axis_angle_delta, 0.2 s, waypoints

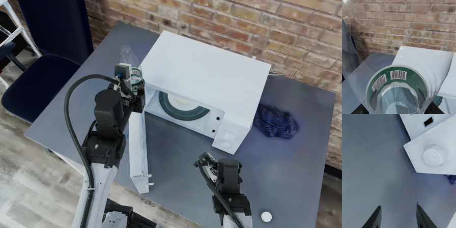R 297 -71 116, 59 12 -80, 74 -48 47, 45. L 348 283 391, 95 25 -21, 25 -97 1, 55. Camera 2 -6 971, 44 21 -87, 43 -90 0

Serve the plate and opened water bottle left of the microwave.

right position: 1.1 3.2 1.0; rotation: -0.41 -0.64 0.65 12.3; gripper: 4.6
left position: 1.2 3.6 1.1; rotation: 0.16 -0.33 0.93 4.1; gripper: 1.4
